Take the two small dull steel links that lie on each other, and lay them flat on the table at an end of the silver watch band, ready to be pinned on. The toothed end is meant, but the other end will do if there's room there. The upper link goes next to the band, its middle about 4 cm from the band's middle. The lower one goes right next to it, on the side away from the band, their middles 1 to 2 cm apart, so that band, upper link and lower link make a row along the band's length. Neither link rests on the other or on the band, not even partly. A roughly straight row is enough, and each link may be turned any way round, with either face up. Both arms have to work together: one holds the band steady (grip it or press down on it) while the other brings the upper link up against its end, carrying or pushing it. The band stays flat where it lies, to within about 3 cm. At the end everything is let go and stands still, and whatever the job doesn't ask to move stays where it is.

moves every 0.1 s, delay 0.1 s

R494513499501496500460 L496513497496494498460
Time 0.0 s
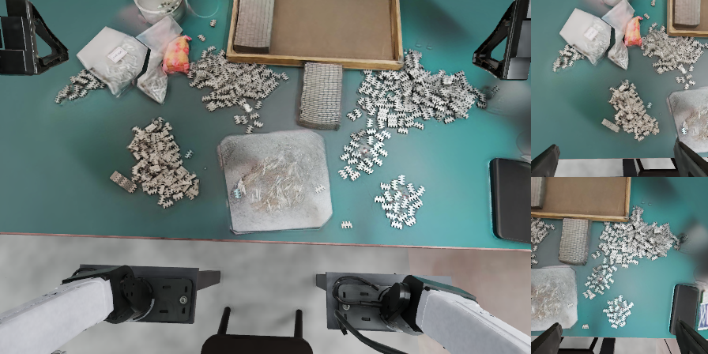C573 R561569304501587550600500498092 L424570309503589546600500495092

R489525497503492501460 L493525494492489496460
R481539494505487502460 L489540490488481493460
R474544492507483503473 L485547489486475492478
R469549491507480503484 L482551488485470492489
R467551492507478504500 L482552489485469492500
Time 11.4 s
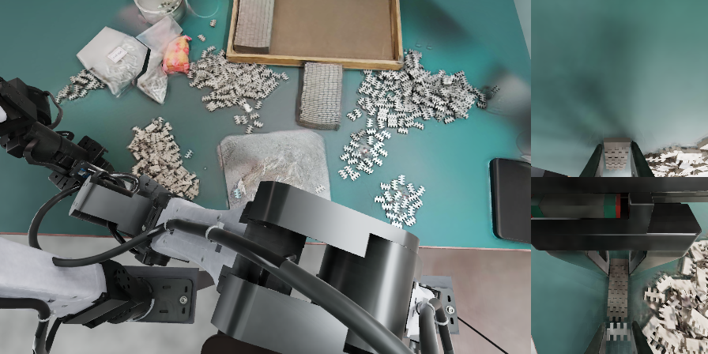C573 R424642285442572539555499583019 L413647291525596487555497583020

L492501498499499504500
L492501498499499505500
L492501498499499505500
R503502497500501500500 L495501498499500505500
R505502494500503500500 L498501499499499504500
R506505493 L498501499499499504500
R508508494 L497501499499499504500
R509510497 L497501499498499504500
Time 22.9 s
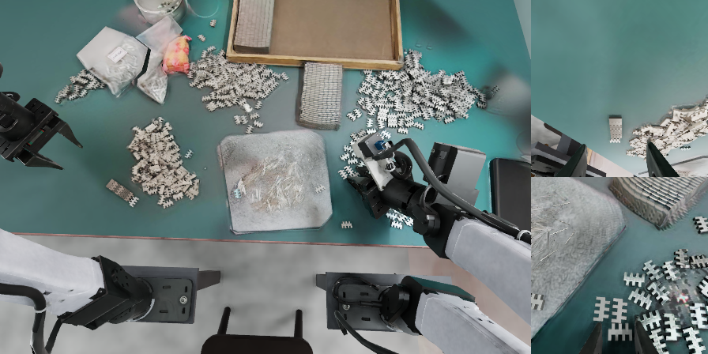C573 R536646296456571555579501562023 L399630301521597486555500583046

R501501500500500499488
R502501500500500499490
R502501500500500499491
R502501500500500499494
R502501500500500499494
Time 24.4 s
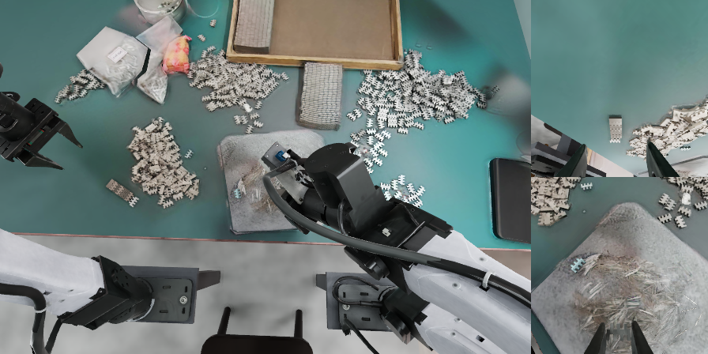C573 R499634287448574543564500577019 L399630301521597486555500583046

R423479501503504504500
R422480499503502504500
R420482498503501504500
R418483497503499505500
R416487496503499505500
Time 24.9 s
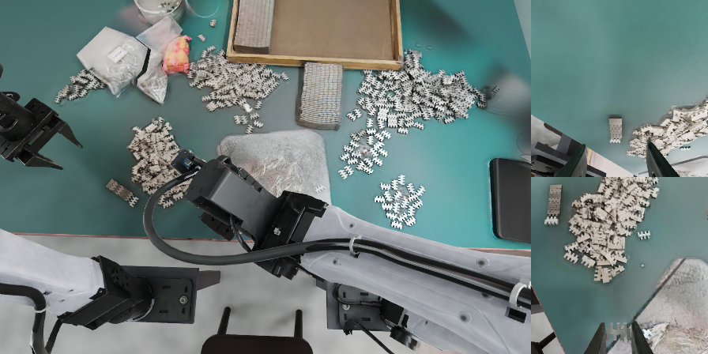C573 R464632283448575540559498581019 L399630301521597486555500583046

R416491495502499505500
R421498496502500505500
R428505496501502504500
R447514498501502503500
R463519499501503503500
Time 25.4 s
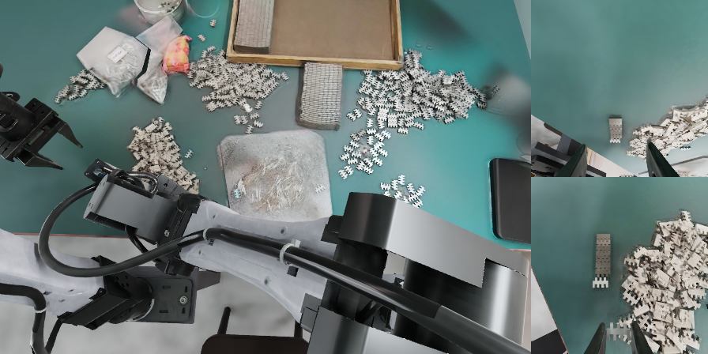C573 R434636282445574539556498583019 L399630301521597486555500583046

R479514500501503503500
R485507499502502504500
R486496498502501505500
R489492497502501504500
R491494496
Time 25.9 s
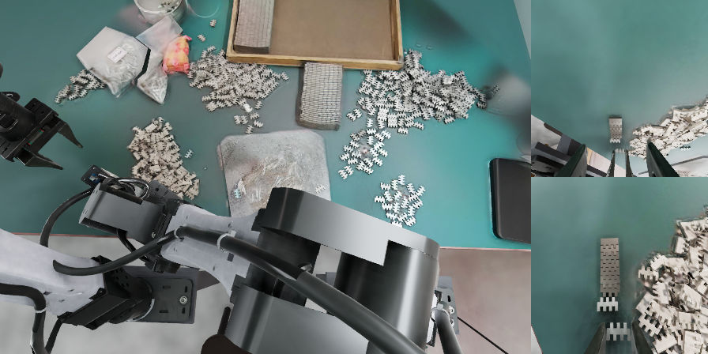C573 R428643283445574540557498582019 L399630301521597486555500583046

R491494496
R491494496
R491493496
R492493497
R493493500
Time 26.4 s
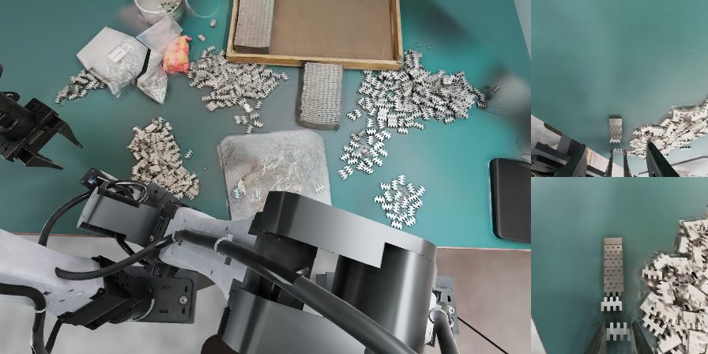C573 R428643282445573540557498582019 L399630301521597486555500583046

R496496501
R498498501
hold
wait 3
R500503499500498500500
R500506499499496500500
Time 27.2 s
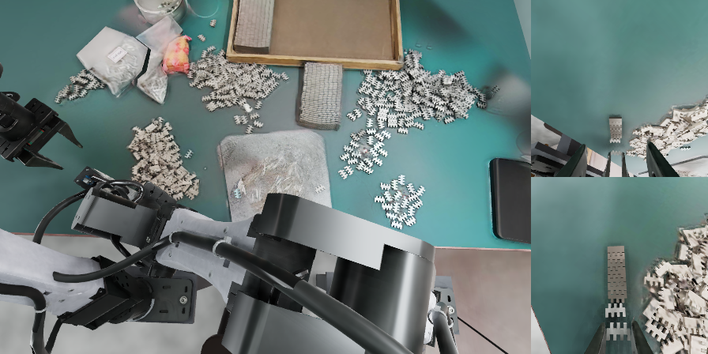C573 R426642282444572541558498581019 L399630301521597486555500583046

R501508499499495499500
R503511499499495498500
R503512499499496498500
R504512499499497498500
R505511499499497498500
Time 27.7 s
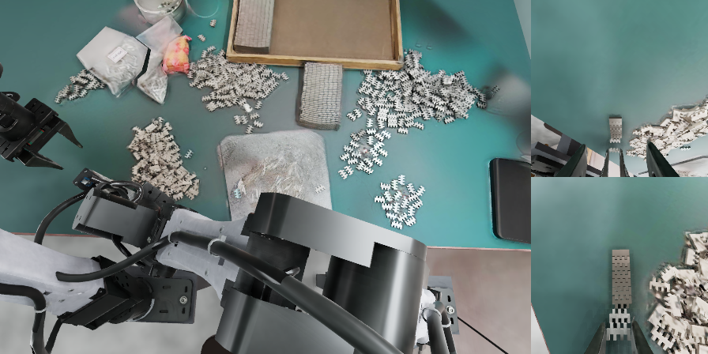C573 R425643282442571541556499583019 L399630301521597486555500583046

R505510499499497498500
R505509498499497498500
R506509498498498498500
R506509498498498497500
R506508499498498498500
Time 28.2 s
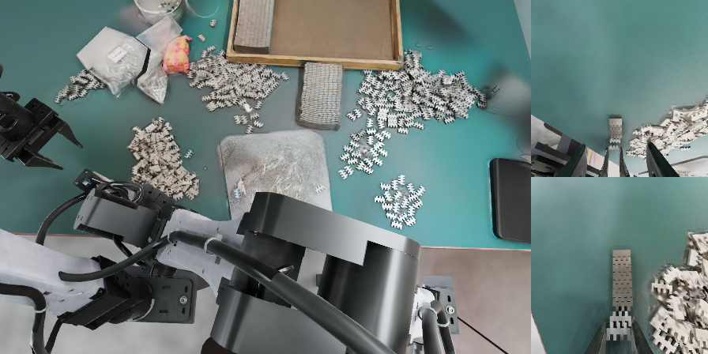C573 R424644282442570541556499583019 L399630301521597486555500583046

R506508499498498498500
R506508499499498498500
R507507500
R506505501
R503502502
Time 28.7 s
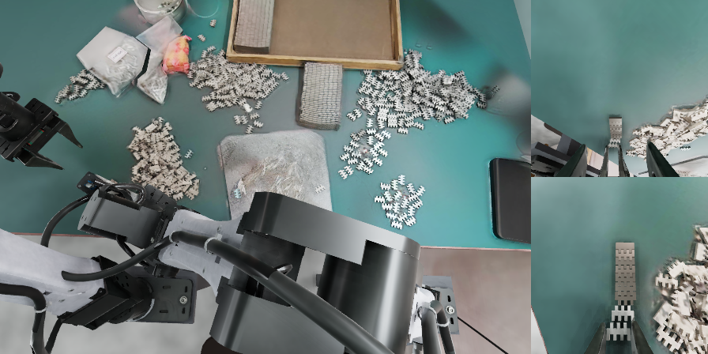C573 R425645281442572538554499584019 L399630301521597486555500583046

hold
hold
hold
hold
R500499501500500500514
R500499501500500500511
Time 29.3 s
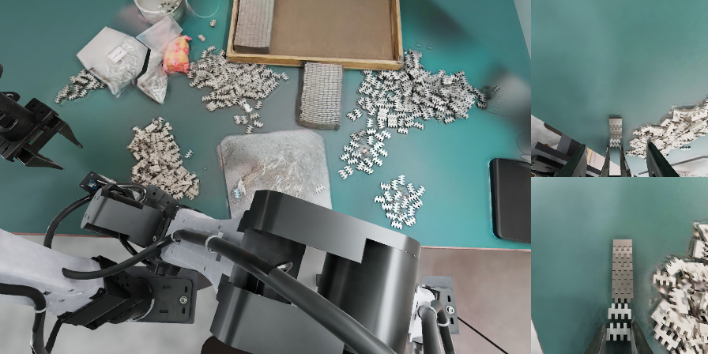C573 R426646281442572538554499584021 L399630301521597486555500583046

R500499500500500500506
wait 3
R499496499
R499493499
R499487499
R498481499
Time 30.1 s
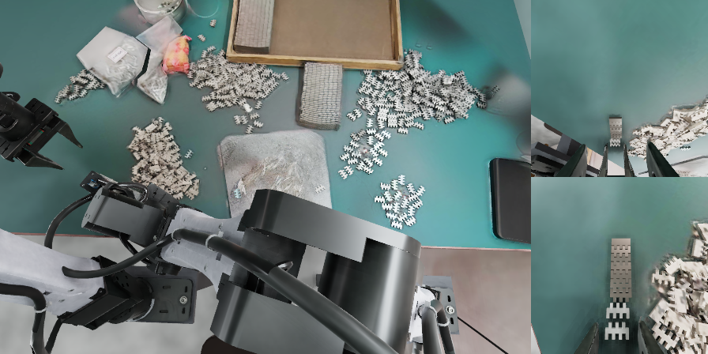C573 R426646282442572538554499584030 L399630301521597486555500583046

R498470499
R495459500
R497449498501500505500
R499441496502500507500
R496448497502500508500
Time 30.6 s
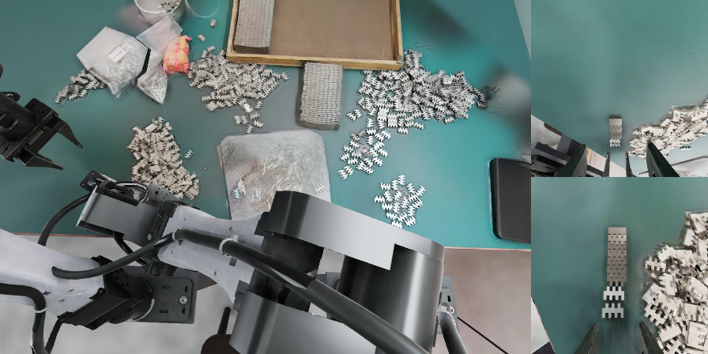C573 R430642280447576537554497584030 L399630301521597486555500583046

R494463498502500507500
R495479498501500504500
R496485498501500503500
R496485498501500503500
R495484498501500503500
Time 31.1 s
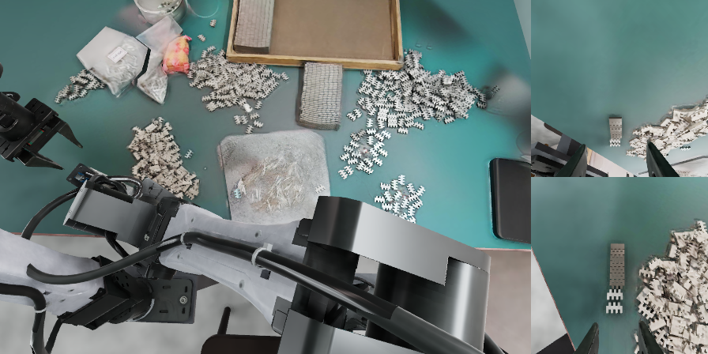C573 R430635280444574538554498584030 L399630301521597486555500583046

R496485499501500503500
R495485500501500504500
R495488500501500503500
R496492500
R497496499
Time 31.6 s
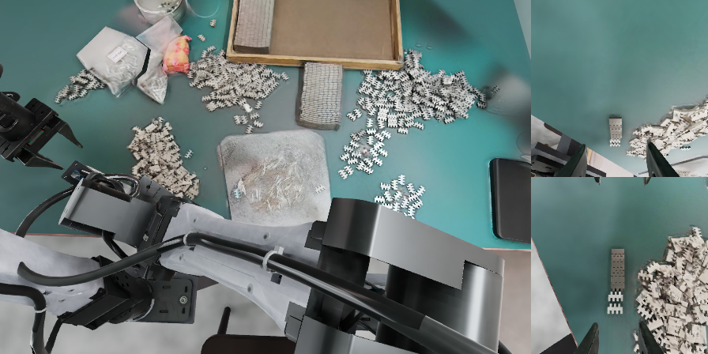C573 R429631281443573538554498584030 L399630301521597486555500583046

R499499499
hold
hold
hold
hold
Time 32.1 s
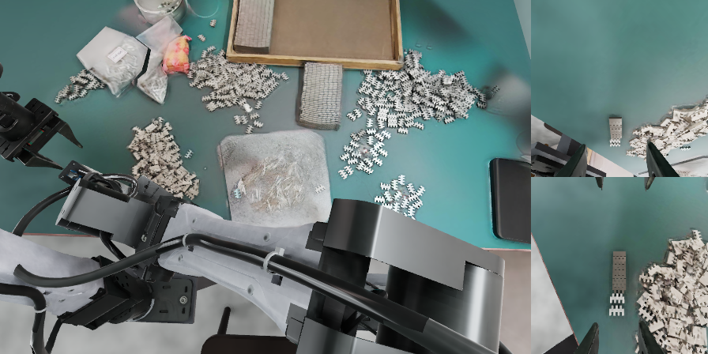C573 R429631280442572538554499584030 L399630301521597486555500583046

hold
hold
hold
hold
hold
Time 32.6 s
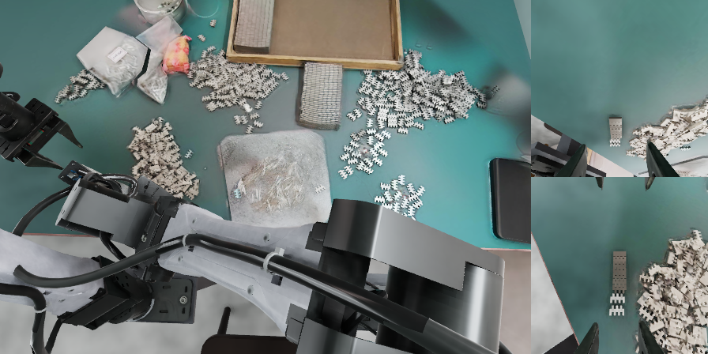C573 R429631280442572538554499584030 L399630301521597486555500583046

hold
hold
hold
hold
hold
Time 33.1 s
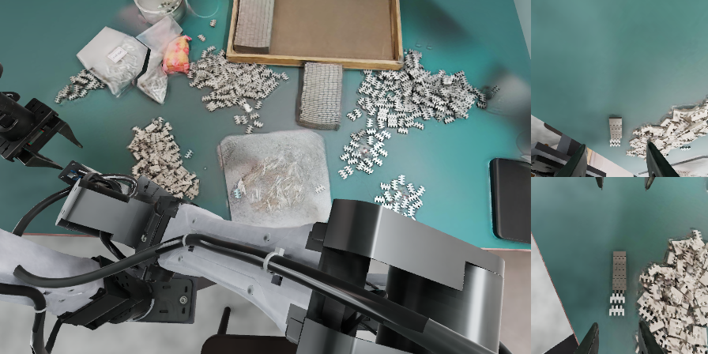C573 R429631280442572538554499584030 L399630301521597486555500583046

done
